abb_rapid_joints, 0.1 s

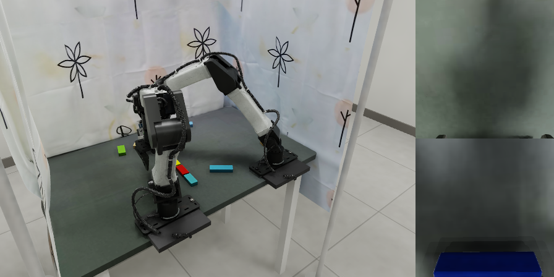R joints 42 129 102 -64 1 48, 319 52 30, -1 -2 -100, -11 -99 2, 55. L joints -18 64 46 -73 0 -13, 144 186 101, -1 1 -100, -8 -100 0, 60. Camera -703 601 762, 69 -51 -52, -60 -80 0
T_ROB_R: MoveAbsJ [41.8,128.9,101.9,-64.2,0.6,48.1], vmax, fine, tool0;
T_ROB_R: g_MoveTo 54.7;
T_ROB_L: MoveAbsJ [-17.6,63.6,46.3,-73.5,-0.2,-12.8], vmax, fine, tool0;
T_ROB_L: g_MoveTo 59.6;

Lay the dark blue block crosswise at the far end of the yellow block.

T_ROB_R: MoveAbsJ [42.3,128.9,101.7,-64.1,0.0,47.6], vmax, fine, tool0;
T_ROB_R: g_MoveTo 13.7;
T_ROB_L: g_MoveTo 60.2;
